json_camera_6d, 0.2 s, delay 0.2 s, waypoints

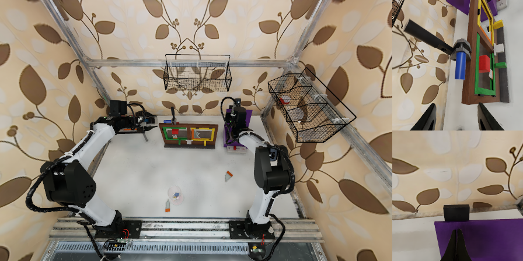R 223 -118 866, 7 -57 82, 100 6 -4, 0. L -218 -49 751, 71 -6 70, 7 100 2, 48. Camera 801, 0 -63 -78
{"right": {"position": [0.223, -0.118, 0.866], "rotation": [0.025, -0.820, -0.572, 0.997, 0.061, -0.043], "gripper": 0.000}, "left": {"position": [-0.218, -0.049, 0.751], "rotation": [0.696, -0.032, -0.717, 0.069, 0.997, 0.022], "gripper": 0.048}}

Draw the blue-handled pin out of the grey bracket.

{"right": {"position": [0.223, -0.122, 0.866], "rotation": [0.019, -0.819, -0.574, 0.997, 0.058, -0.051], "gripper": 0.000}, "left": {"position": [-0.204, -0.053, 0.742], "rotation": [0.658, 0.015, -0.753, -0.009, 1.000, 0.012], "gripper": 0.048}}
